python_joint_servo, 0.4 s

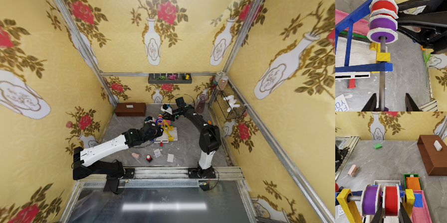R joints 22 104 92 -43 -57 -49, 349 -14 258, -1 90 -44, 100 1 0, 20. L joints -60 76 69 -36 -17 -65, 227 2 259, 61 -46 -65, -1 -82 58, 37. Camera -134 -53 893, 65 0 -76, 0 -100 -1
right.servo_j([0.383, 1.822, 1.602, -0.743, -0.994, -0.858])
right.gripper.move(0.020)
left.servo_j([-1.053, 1.327, 1.207, -0.636, -0.291, -1.132])
left.gripper.move(0.037)

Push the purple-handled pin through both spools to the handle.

right.gripper.move(0.000)
left.servo_j([-1.119, 1.284, 1.170, -0.668, -0.360, -1.199])
left.gripper.move(0.038)
